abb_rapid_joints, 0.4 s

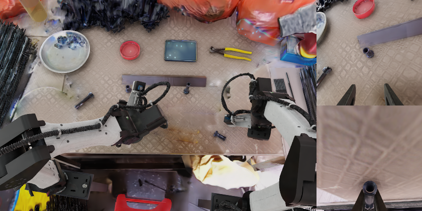R joints 3 99 54 -49 20 -78, 265 -345 16, -4 -34 -94, 99 -14 0, 13. L joints -54 96 51 -29 -45 -42, 282 116 66, 69 25 -68, 4 -95 -32, 42. Camera 8 -14 853, 34 4 -94, 14 -99 1
T_ROB_R: MoveAbsJ [3.1,98.7,54.5,-49.4,19.6,-78.4], vmax, fine, tool0;
T_ROB_R: g_MoveTo 13.2;
T_ROB_L: MoveAbsJ [-54.4,95.7,51.2,-29.5,-45.5,-42.0], vmax, fine, tool0;
T_ROB_L: g_MoveTo 42.2;

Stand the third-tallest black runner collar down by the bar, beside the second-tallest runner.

T_ROB_R: MoveAbsJ [4.8,91.4,58.4,-56.0,12.5,-73.0], vmax, fine, tool0;
T_ROB_R: g_MoveTo 0.0;
T_ROB_L: MoveAbsJ [-51.9,88.0,52.1,-41.8,-32.1,-26.3], vmax, fine, tool0;
T_ROB_L: g_MoveTo 42.4;
